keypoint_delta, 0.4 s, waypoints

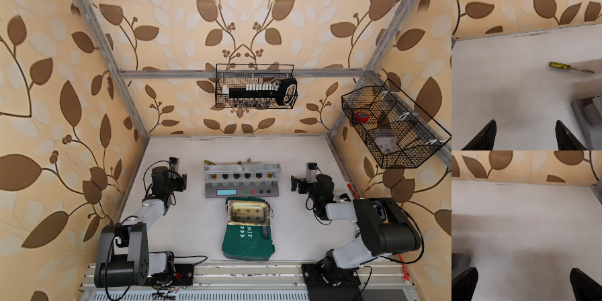R 359 789 529, -3 43 90, 100 -2 5, 103. L -228 748 518, 10 52 85, 99 4 -15, 66. Camera 879, -1 75 67, 100 1 0

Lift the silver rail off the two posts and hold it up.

L495423514552532424577527492
